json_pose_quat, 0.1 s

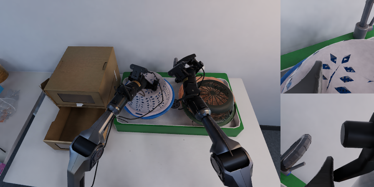R 614 -135 321, 99 -2 -12, 7 -68 73, 67. L 585 52 245, 82 -37 -44, -41 -91 -1, 99. Camera -6 -2 889, 60 11 -79, 9 -99 -6
{"right": {"position": [0.614, -0.135, 0.321], "rotation": [0.272, 0.690, 0.291, 0.604], "gripper": 0.067}, "left": {"position": [0.585, 0.052, 0.245], "rotation": [0.108, 0.830, -0.180, 0.516], "gripper": 0.099}}

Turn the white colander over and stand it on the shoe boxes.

{"right": {"rotation": [0.273, 0.690, 0.291, 0.604]}, "left": {"position": [0.590, 0.072, 0.270], "rotation": [0.170, 0.829, -0.162, 0.508]}}
